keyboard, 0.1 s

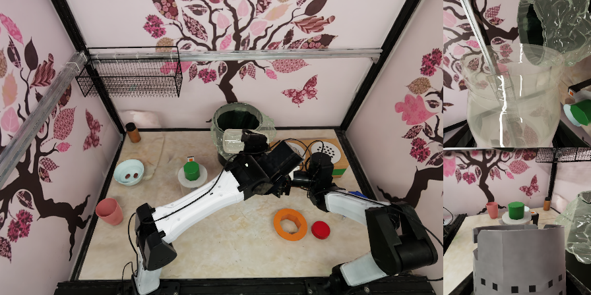R 138 684 454, -98 9 20, 20 2 98, 76. L 60 532 468, -23 27 93, -15 94 -31, 74. Camera 905, -1 76 65, 100 1 0

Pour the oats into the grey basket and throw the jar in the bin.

R> a10 f4 s9 x41 L> i2 q3 l9 x41
